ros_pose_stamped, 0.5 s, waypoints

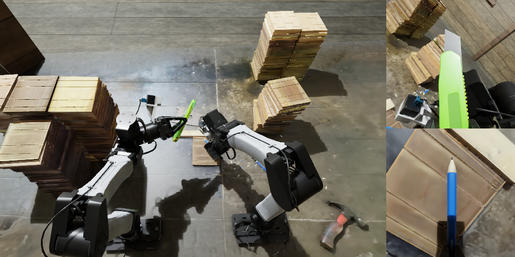R 281 -95 61, 23 7 -97, 53 -84 6, 7. L 303 33 259, 39 -92 -5, -61 -30 74, 33. Camera -117 9 875, 53 -2 -85, -5 -100 -1
right_pose: {position: {x: 0.2809, y: -0.0945, z: 0.0609}, orientation: {x: -0.952, y: -0.279, z: -0.122, w: 0.002}}
right_gripper: {position: 0.0074}
left_pose: {position: {x: 0.3030, y: 0.0328, z: 0.2590}, orientation: {x: 0.715, y: -0.123, z: 0.373, w: 0.578}}
left_gripper: {position: 0.0329}

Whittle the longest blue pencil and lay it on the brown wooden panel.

right_pose: {position: {x: 0.2917, y: -0.0727, z: 0.0225}, orientation: {x: -0.932, y: -0.323, z: -0.153, w: 0.053}}
right_gripper: {position: 0.0000}
left_pose: {position: {x: 0.2939, y: 0.0134, z: 0.3116}, orientation: {x: 0.702, y: 0.035, z: 0.230, w: 0.673}}
left_gripper: {position: 0.0000}
